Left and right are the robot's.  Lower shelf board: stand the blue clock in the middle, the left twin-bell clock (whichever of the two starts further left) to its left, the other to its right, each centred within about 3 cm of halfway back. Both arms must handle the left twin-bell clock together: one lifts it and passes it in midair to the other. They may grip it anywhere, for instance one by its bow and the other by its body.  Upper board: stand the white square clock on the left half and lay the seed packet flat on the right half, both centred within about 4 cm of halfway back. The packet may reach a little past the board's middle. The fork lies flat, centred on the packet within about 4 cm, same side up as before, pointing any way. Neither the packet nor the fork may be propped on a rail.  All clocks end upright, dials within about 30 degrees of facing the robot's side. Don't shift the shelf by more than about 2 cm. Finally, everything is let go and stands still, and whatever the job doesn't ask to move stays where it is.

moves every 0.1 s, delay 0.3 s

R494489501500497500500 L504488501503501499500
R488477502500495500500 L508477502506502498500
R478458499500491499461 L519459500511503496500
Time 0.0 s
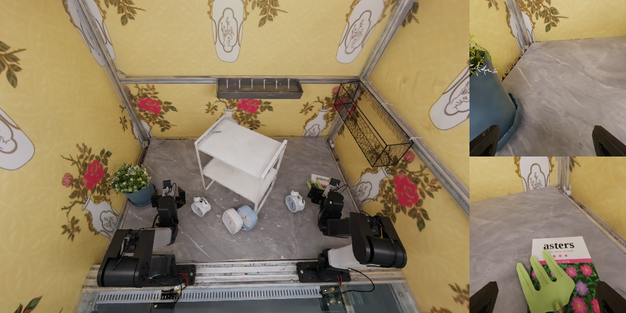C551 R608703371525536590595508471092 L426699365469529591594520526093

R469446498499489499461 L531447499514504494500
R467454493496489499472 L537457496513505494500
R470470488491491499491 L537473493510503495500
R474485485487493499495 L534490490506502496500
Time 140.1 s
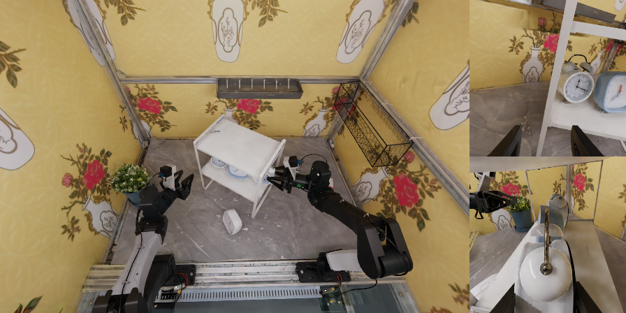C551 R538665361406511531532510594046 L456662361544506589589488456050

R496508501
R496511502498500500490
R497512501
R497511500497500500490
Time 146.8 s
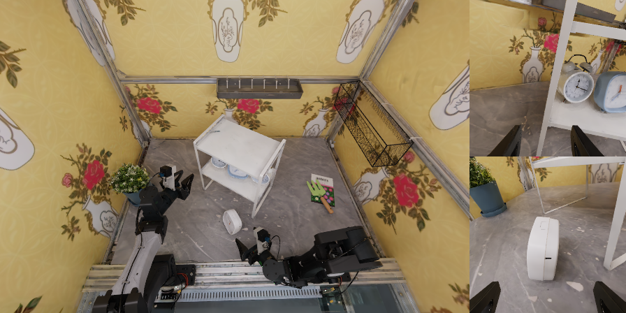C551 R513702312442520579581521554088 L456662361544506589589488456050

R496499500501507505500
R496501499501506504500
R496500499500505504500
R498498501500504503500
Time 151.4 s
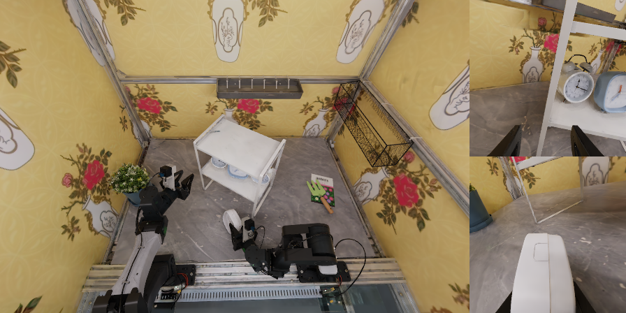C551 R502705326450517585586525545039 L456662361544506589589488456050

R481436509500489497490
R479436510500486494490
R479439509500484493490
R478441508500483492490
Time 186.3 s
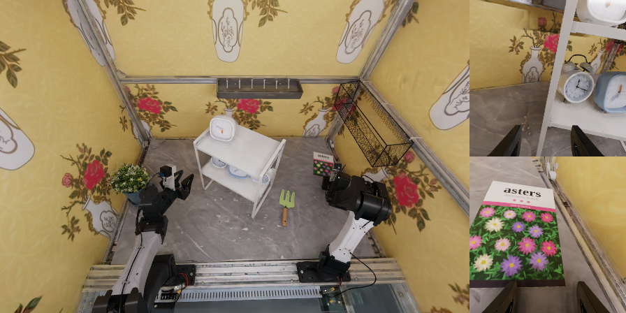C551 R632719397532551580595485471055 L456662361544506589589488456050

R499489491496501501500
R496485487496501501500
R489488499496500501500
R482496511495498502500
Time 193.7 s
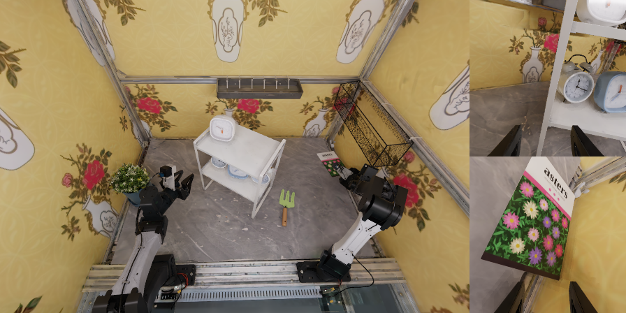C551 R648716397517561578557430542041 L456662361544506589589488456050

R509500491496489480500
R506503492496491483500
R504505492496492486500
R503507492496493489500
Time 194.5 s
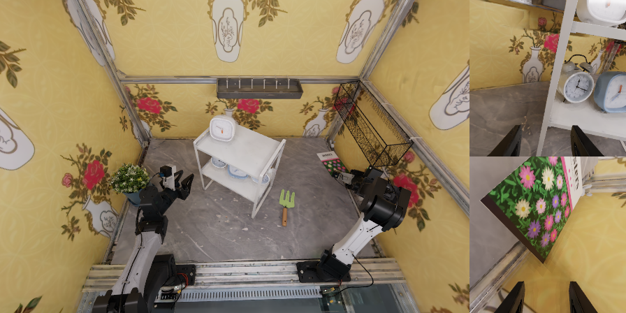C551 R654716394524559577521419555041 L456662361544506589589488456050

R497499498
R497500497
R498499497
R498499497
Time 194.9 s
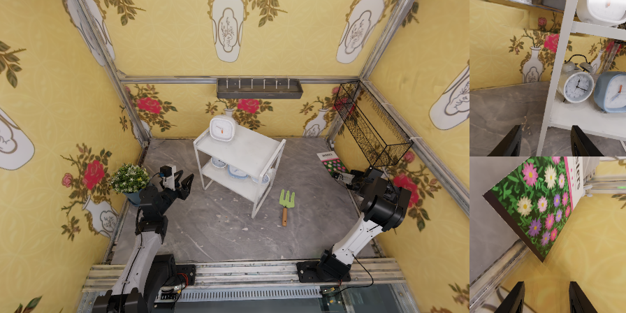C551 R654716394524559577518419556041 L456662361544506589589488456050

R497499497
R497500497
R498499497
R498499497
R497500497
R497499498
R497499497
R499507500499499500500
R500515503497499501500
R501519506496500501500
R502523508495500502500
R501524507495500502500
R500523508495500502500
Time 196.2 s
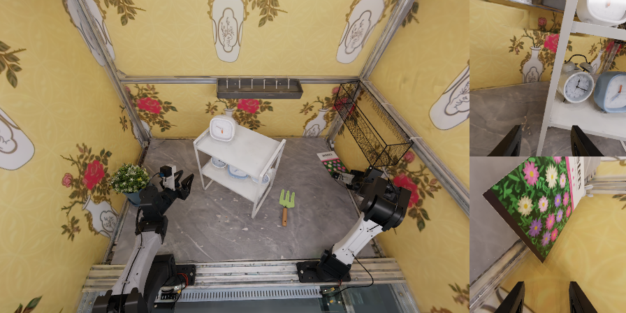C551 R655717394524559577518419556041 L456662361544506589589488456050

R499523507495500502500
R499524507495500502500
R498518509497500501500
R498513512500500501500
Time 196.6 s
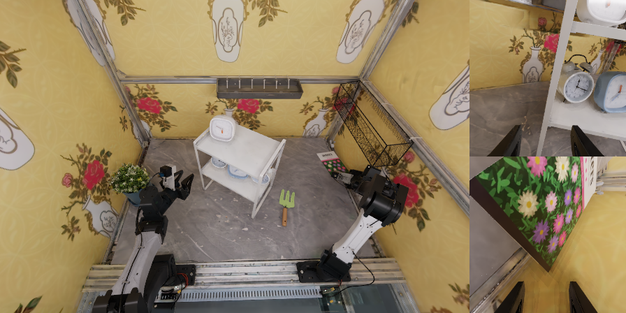C551 R657722398525562575519421559041 L456662361544506589589488456050

R497508513501499501500
R497505515502499500500
R497505516503499500500
R496505516503499500500
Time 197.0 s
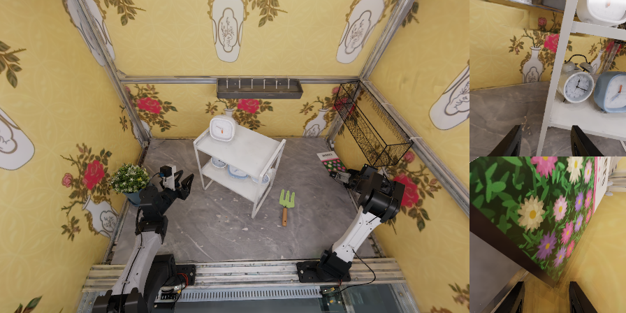C551 R657726401525563574519422560041 L456662361544506589589488456050

R497505516503499500500
R497506516503499500500
R495495510507497499500
R493484505512496498500
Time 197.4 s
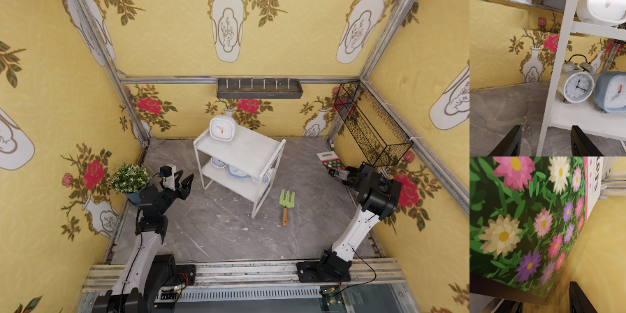C551 R657726406525561576518420558040 L456662361544506589589488456050

R491480502516495497500
R489477501518493496500
R488481502519492497500
R486488501518492498500
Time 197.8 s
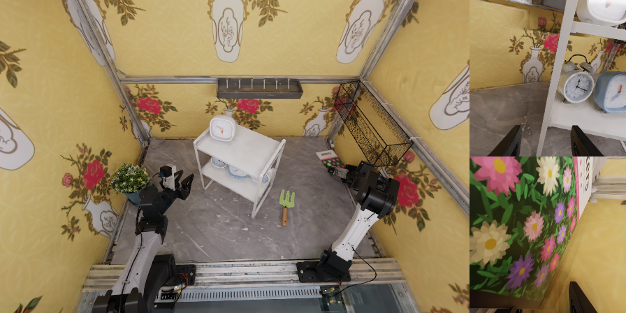C551 R657725409525555580516416553040 L456662361544506589589488456050

R484482502516488497494
R481476502514485496494
R477482501510482498495
R473488498506480499500
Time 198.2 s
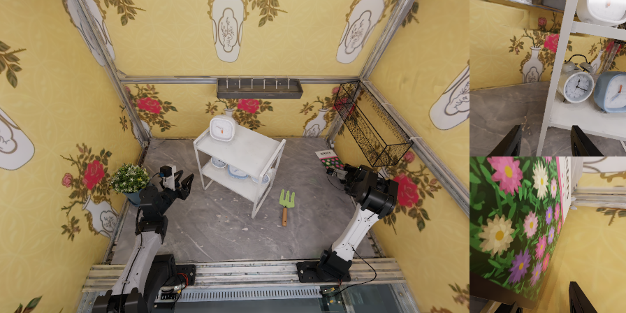C551 R654721409522542588511409540039 L456662361544506589589488456050

R472490499505478499500
R472491500505478499500
R471497498504477500500
R470504497502477500500
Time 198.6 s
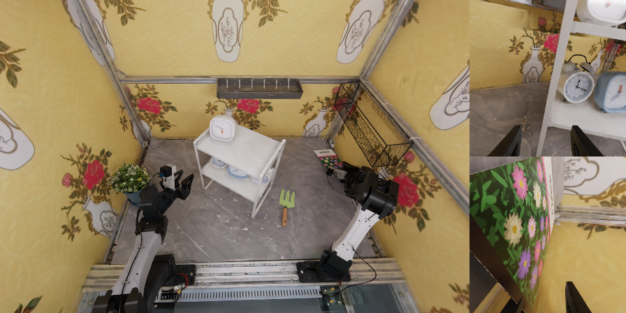C551 R650718410509533594505406533033 L456662361544506589589488456050

R470505497502477500494
R470506496501478501494
R469507496501478502495
R468506495501477502500
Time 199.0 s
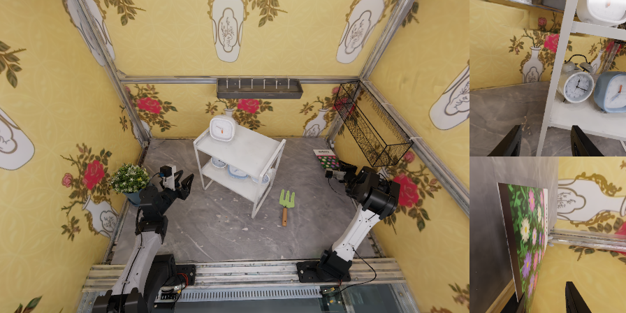C551 R643716410491529595499404529032 L456662361544506589589488456050

R469506495501478502500
R469507495501479502500
R476508494500484502474
R483510494499489502474
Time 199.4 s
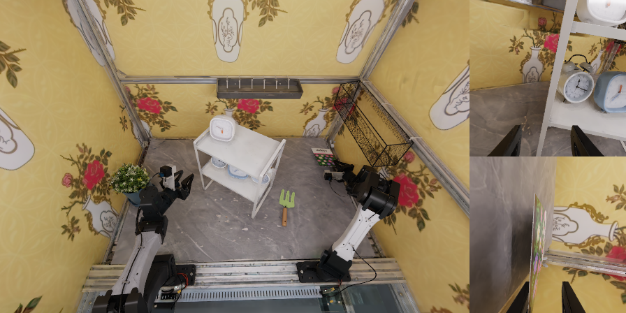C551 R637715410474527593494404526026 L456662361544506589589488456050

R487510494498493502491
R490509495498495502500
R492509496499496501500
R492509496499496501500
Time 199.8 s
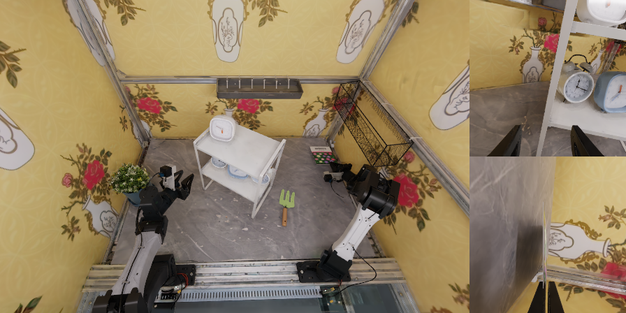C551 R633714410463525589491403523001 L456662361544506589589488456050

R489498494500497501500
R485487492501498500500
R478481488
R473473487501499500500
R473469488501499500500
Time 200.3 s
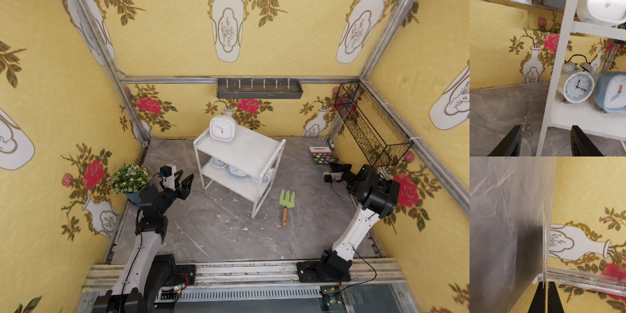C551 R633715409462525589491403524001 L456662361544506589589488456050

R474471488
R477476488
R478481487
R485490491
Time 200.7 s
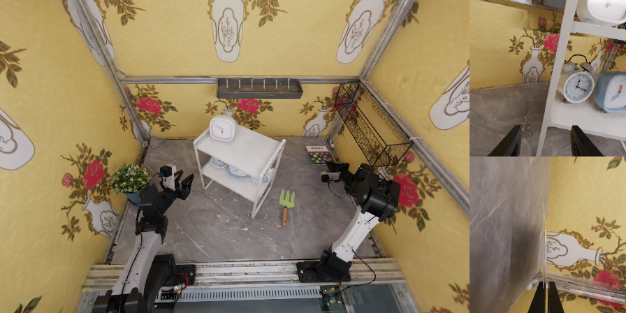C551 R625708406461525589490403523001 L456662361544506589589488456050

R492497494
R496502496
R496503495
R496503495
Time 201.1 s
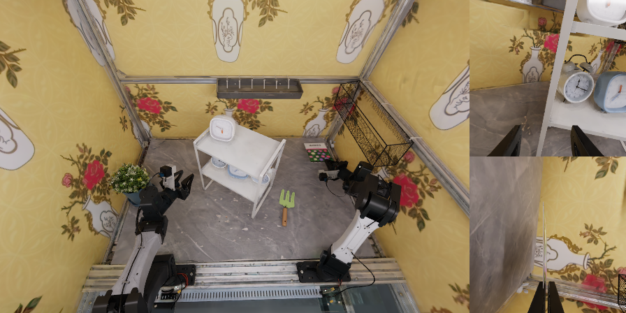C551 R620702404461524589489403521001 L456662361544506589589488456050

R496503495
R496503495
R496503495
R496503495
R496503495
R496501496
R498498498
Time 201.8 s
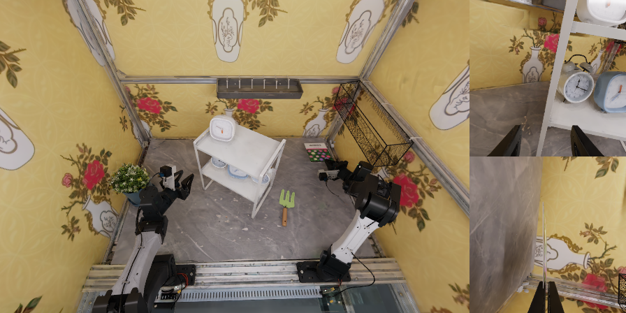C551 R620702404461524589490403522001 L456662361544506589589488456050

R498496499
R498496499
R498495499
R498495499
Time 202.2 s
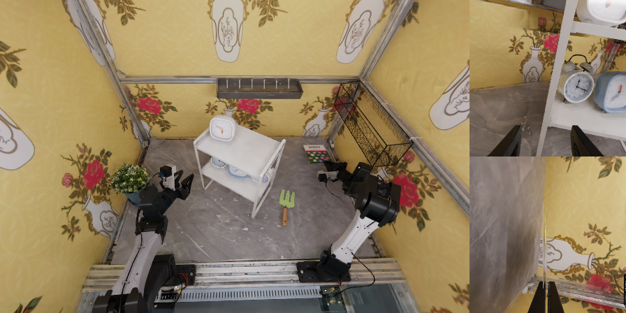C551 R620703403461525589491403524001 L456662361544506589589488456050

R498496499
R498496499
R498496499
R498496499
R488493499503501500500
R478491499505503501500
R468483499506506502500
R466475501507508503500
R470468502508510503500
R475455501507511504500
R477447499504512506500
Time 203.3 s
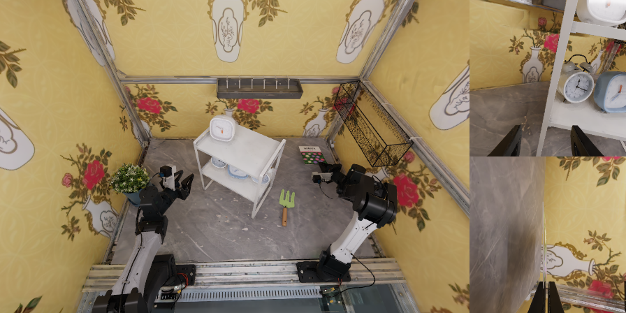C551 R610703401462525589494403525001 L456662361544506589589488456050

R482434498503512507500
R485430497501511508500
R490434495498510508500
R492436496496509508500
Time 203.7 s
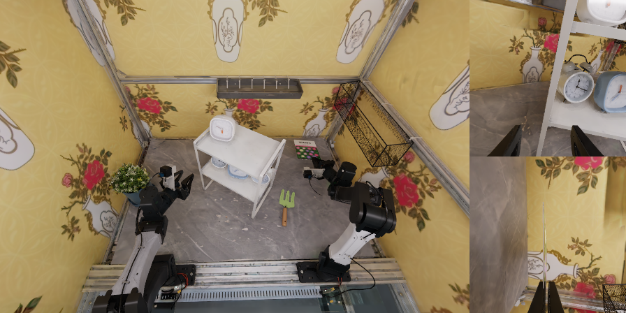C551 R598689400467518592500402519001 L456662361544506589589488456050

R492437495495508508500
R491439492494507508500
R489443489493506508500
R487446487493506508500
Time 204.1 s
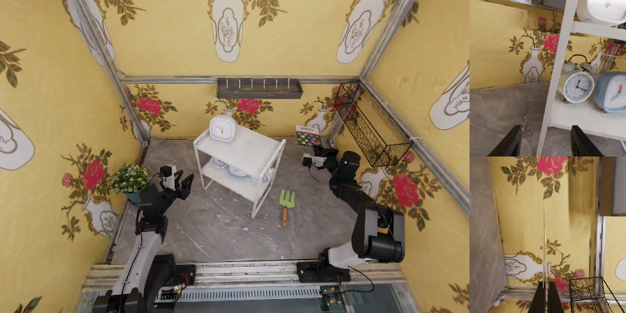C551 R591664397471512595507401515001 L456662361544506589589488456050

R481450484493506507500
R476452481493507506500
R474465479494507504500
R475476479495508502500
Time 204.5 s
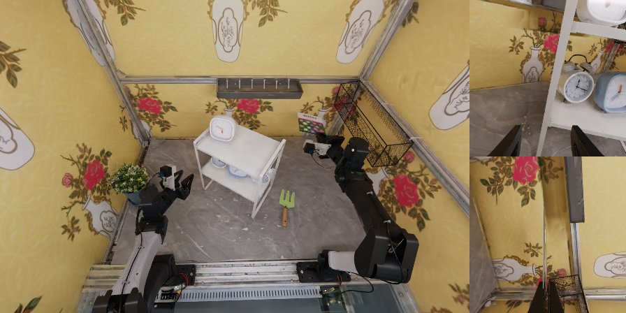C551 R585641393474512596514402516001 L456662361544506589589488456050

R478485481495508500500
R489491490496508500500
R488489490498508499500
R484487486500508499500
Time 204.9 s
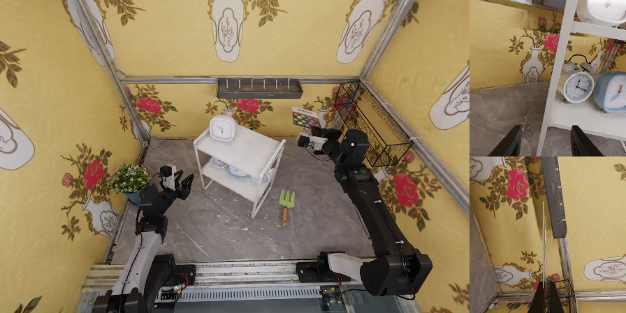C551 R573629385474514596518403519001 L456662361544506589589488456050

R474483481501508498500
R484481486503507499500
R488480487504509499500
R488481486503509499500
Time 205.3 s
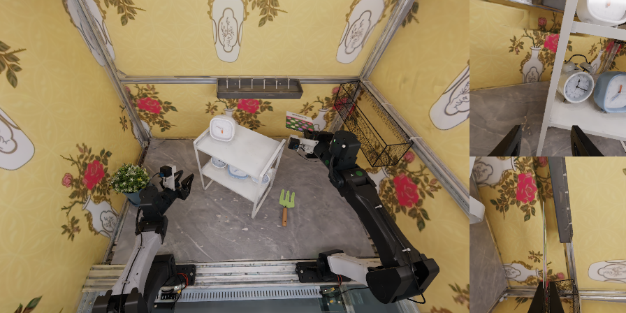C551 R564629380477520595517404524001 L456662361544506589589488456050

R476481481503508498500
R485480487503507499500
R488482489503509499500
R485485489503510498500
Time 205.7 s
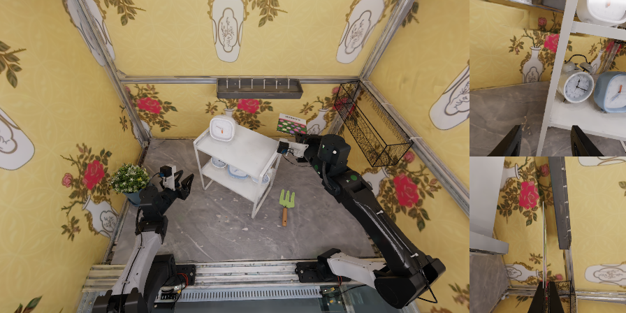C551 R555626374479520596514404523001 L456662361544506589589488456050

R473487485502508497500
R480491492502507498500
R485491492502509498500
R484489489502510498500
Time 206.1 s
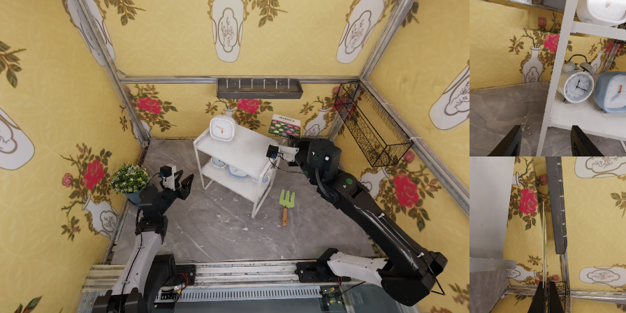C551 R546623367481519596512403522001 L456662361544506589589488456050

R474484482503509498500
R482486488503508499500
R484491489503509499500
R483493487503510498500
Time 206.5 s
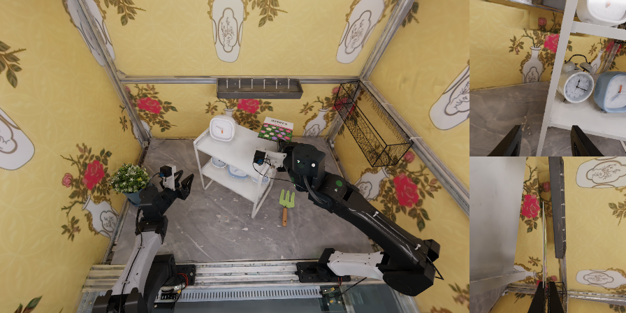C551 R536622361483519597509403521001 L456662361544506589589488456050

R472493481504508498500
R479493486503507499500
R483498487503509499500
R484499487504509499500
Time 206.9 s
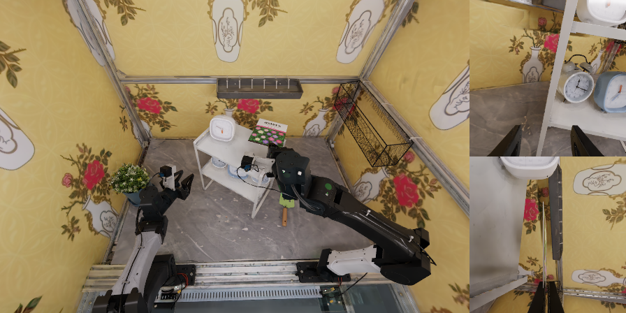C551 R528620355486518597507402519001 L456662361544506589589488456050

R481500485504508500500
R481502487503507499500
R489498493503508500500
R493498495503507501500
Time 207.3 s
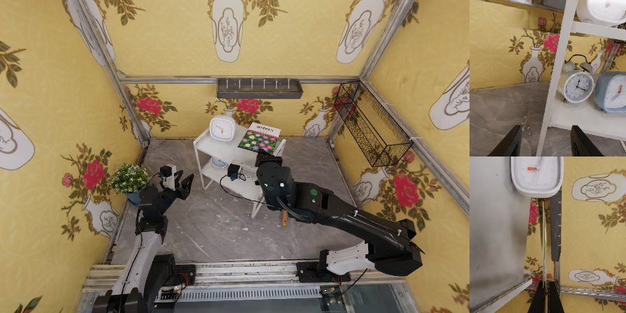C551 R519622348489517598504402517001 L456662361544506589589488456050

R495499496503506501500
R493501496503505501500
R492502497502505501500
R491503497502504501500
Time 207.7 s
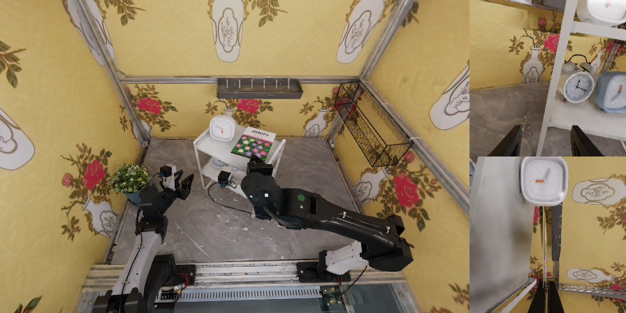C551 R515623345492516598503401516001 L456662361544506589589488456050

R492503497502504500500
R493501497502504501500
R494500499502504500500
R496499501502503500500
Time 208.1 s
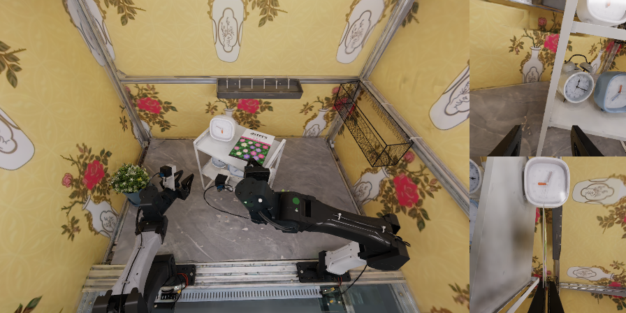C551 R513625343493515599503401515001 L456662361544506589589488456050

R499497502502503501500
R500496502502503502500
R500496502502503501500
R500496502502503502500
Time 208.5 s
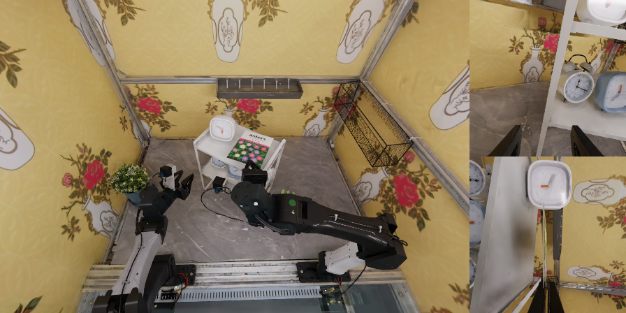C551 R512626342494515599503401515001 L456662361544506589589488456050

R500496502502503502500
R500496502502503501500
R500496502502503501500
R500496502502503502500
R500496502502503502500
R500496502502503502500
R499496502502502502500
R500496502502503501500
R499497501
R499498501
R499498501
R498498501
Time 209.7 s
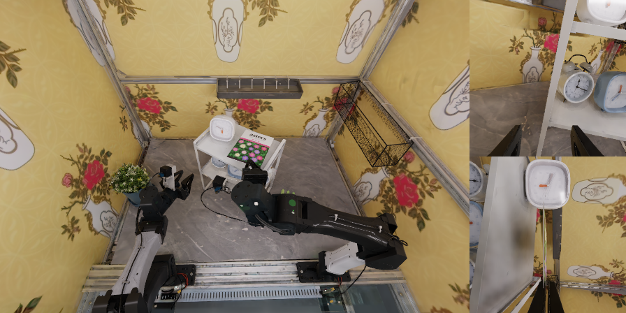C551 R512625342494514599504401514001 L456662361544506589589488456050

R498498501
R498498501
R498498501
R498498501
R498498501
R497499501
R498498501
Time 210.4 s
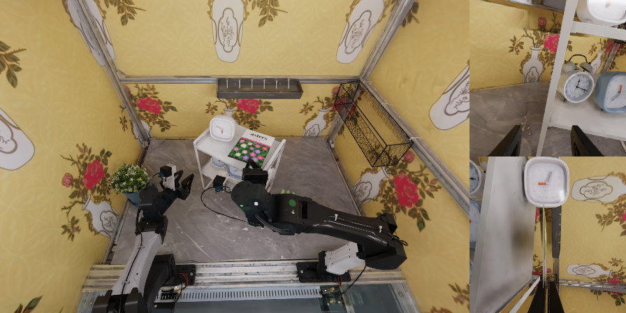C551 R512625342495513599504401514001 L456662361544506589589488456050

R499498500
R499498500
R499498500
hold
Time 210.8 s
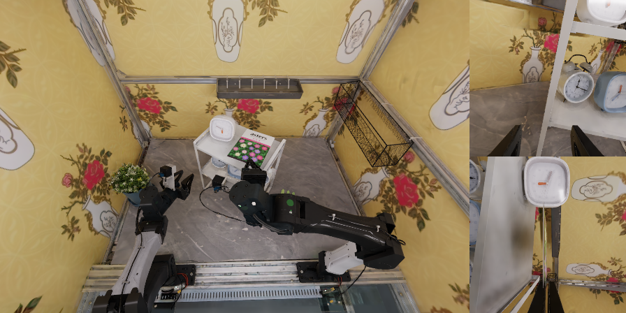C551 R512625342496513599504401513001 L456662361544506589589488456050

R501505504500499501500
R503511508500498502500
R502519512
R502522515500497501500
R500518515500496502500
R499517515500495503500
R496510512495495501514
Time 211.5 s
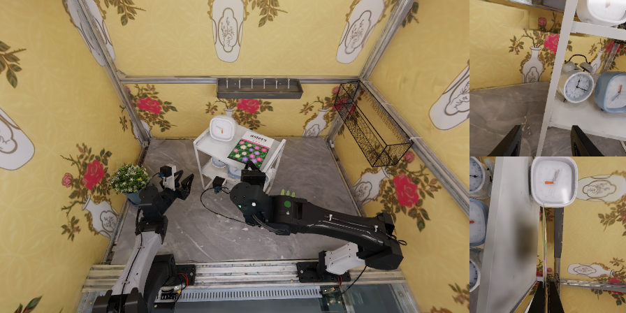C551 R512630344497513599503401513001 L456662361544506589589488456050

R494506509489496498513
R494504505482496496522
R496510503477496494513
R502521500474497492507
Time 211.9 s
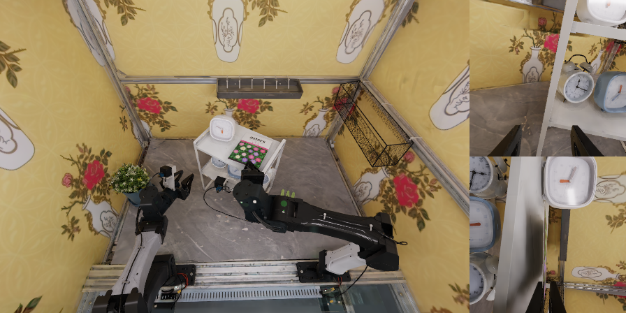C551 R512636349496515599502401515008 L456662361544506589589488456050

R506527497473497491500
R508526487478498491500
R509523477484499492500
R510521471488499493500
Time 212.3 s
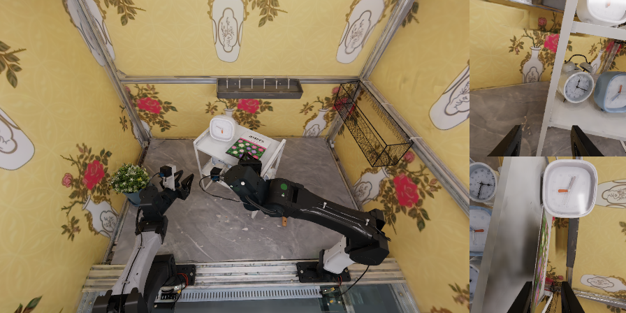C551 R509631351493530595503405531025 L456662361544506589589488456050

R507517470491499495500
R506514478493500496500
R508512483495501497500
R509511487496501498500
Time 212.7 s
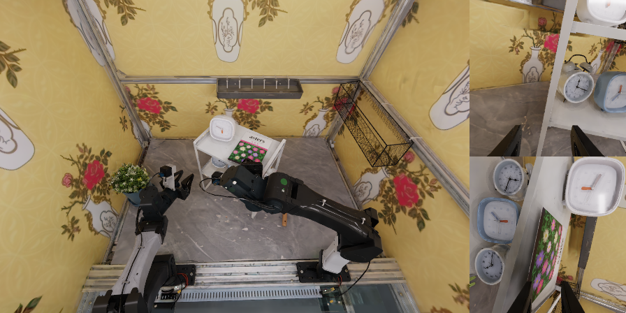C551 R510634345494543590498410543025 L456662361544506589589488456050

R509510488497501498500
R510509489498501498500
R511508489499501497500
R512505491
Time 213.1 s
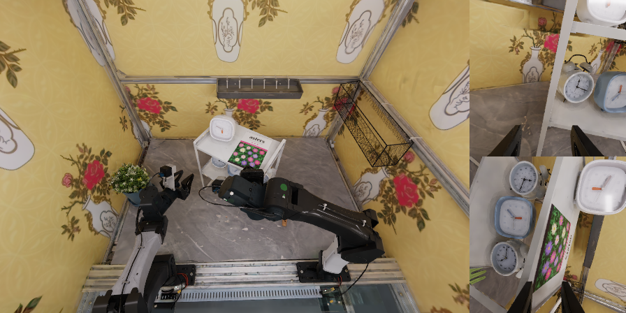C551 R511636340494546588497411546025 L456662361544506589589488456050

R510502495
R508502498499501499500
R508501499
R508501499
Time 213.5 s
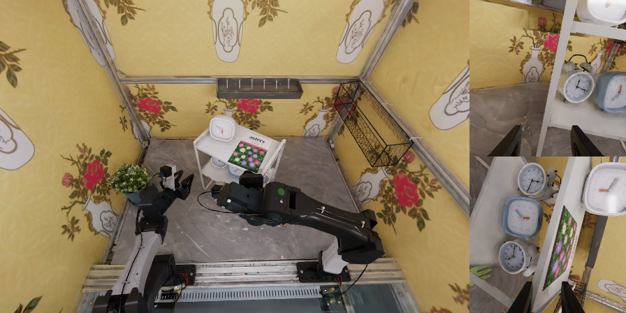C551 R510638337494547588496412547025 L456662361544506589589488456050

R508501499
R508501499
R508501499
R507501499
R506501499
R504501499
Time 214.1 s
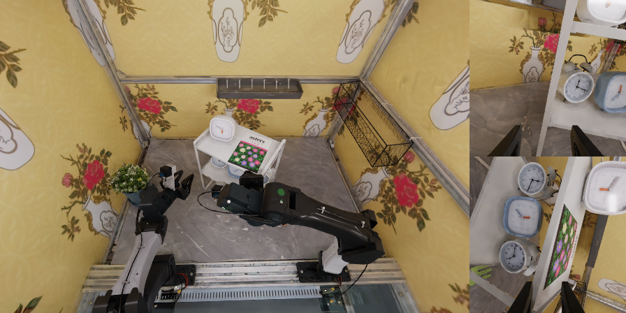C551 R511638337494547588497412547025 L456662361544506589589488456050

R502502499
R502502499
R502502499
R502502500
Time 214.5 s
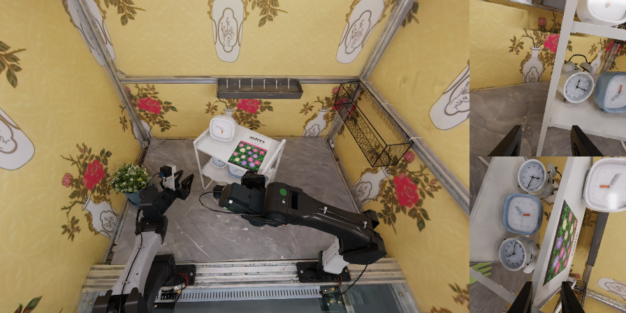C551 R512638336495548588496412547025 L456662361544506589589488456050

R502502500
R501502500
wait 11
R498496491 L508507497498499501500
R496492483501499501500 L516514493495499501500
R508484480500498505540 L526520487493498502500
R520482482499498507540 L528525485492496503500
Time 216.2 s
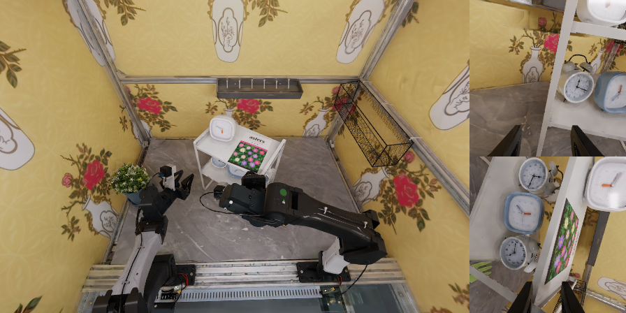C551 R512639336495548588496412548025 L456662361544506590589488457050

R534479485499499509540 L528528485490494503500
R541478494498500511528 L525530486489492504500
R541481502498501511518 L523531487489491505500
R536486509497501509500 L521532487489490506500
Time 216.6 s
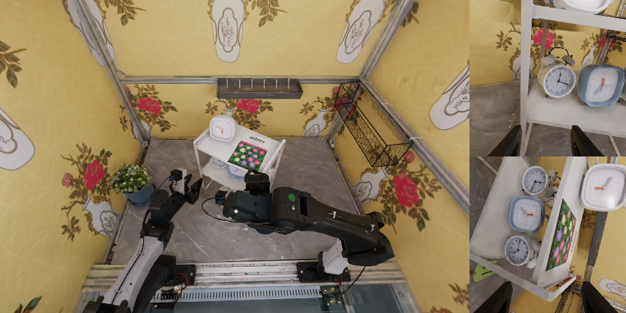C551 R515634330490548587499412548070 L467664357548509587588489453050

R520493509497500505500 L509526493492490505500
R516495513497500505500 L509520493493489504500
R517496516497500505500 L514517491493489504500
R525494522497501506500 L526515485493492504500
